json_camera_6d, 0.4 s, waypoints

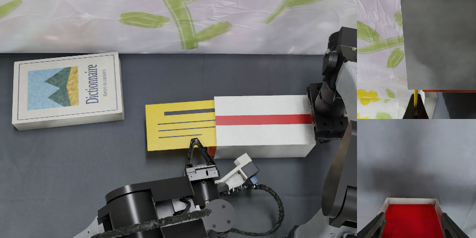R 299 8 951, 8 39 92, 4 92 -39, 75. L 34 52 926, -16 -91 39, 1 40 92, 3. Camera 954, 0 -39 -92
{"right": {"position": [0.299, 0.008, 0.951], "rotation": [0.996, -0.065, -0.061, 0.035, 0.918, -0.394], "gripper": 0.075}, "left": {"position": [0.034, 0.052, 0.926], "rotation": [0.988, -0.149, 0.051, 0.012, 0.395, 0.919], "gripper": 0.003}}

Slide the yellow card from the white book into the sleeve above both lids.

{"right": {"position": [0.299, 0.008, 0.951], "rotation": [0.996, -0.064, -0.061, 0.035, 0.918, -0.394], "gripper": 0.075}, "left": {"position": [0.052, 0.053, 0.929], "rotation": [0.992, -0.114, 0.060, -0.009, 0.404, 0.915], "gripper": 0.000}}
